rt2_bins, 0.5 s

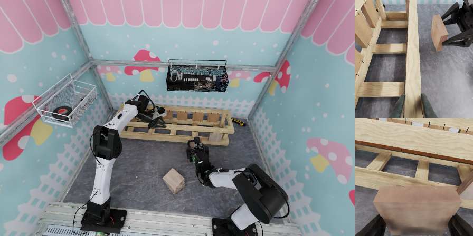R 365 -127 108, 94 10 -34, 15 -98 13, 76. L 458 71 175, -1 -84 -54, -100 1 0, 19. Camera -105 -41 824, 70 4 -72, 7 -100 1

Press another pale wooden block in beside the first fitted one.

0 139 123 116 135 111 117 157 128 128 128 128 128 128 255
